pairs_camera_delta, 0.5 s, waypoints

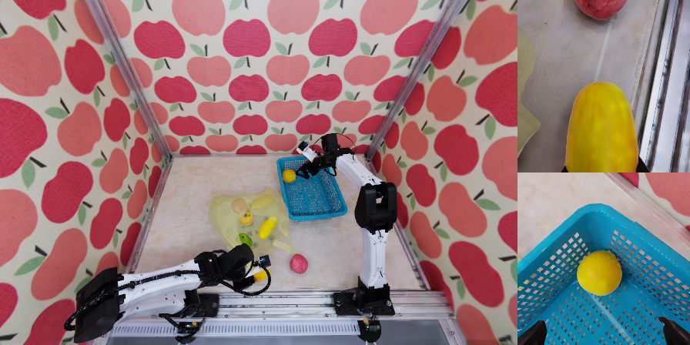R 211 -24 995, -49 17 85, 66 -57 49, 93. L -20 373 767, 52 45 73, 25 73 -63, 39. Camera 891, -1 -64 -77

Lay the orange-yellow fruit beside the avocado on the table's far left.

R: position x=-86 y=+50 z=-75 rotation rx=-2.9 ry=+9.6 rz=+7.4 grip=+1 | L: position x=-53 y=-131 z=-1 rotation rx=+3.2 ry=-8.6 rz=-14.9 grip=-39
